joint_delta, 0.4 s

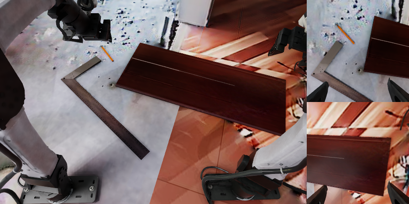R joints -32 95 88 -69 -13 -12, 322 -402 186, 35 6 -94, -28 -94 -17, 92. L joints -8 99 91 -57 8 -2, 408 171 184, 39 -19 -90, -16 -98 14, 92. Camera -106 2 617, 54 -2 -84, -2 -100 1

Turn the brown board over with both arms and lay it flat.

R466592525528473524500 L467598565549533481500
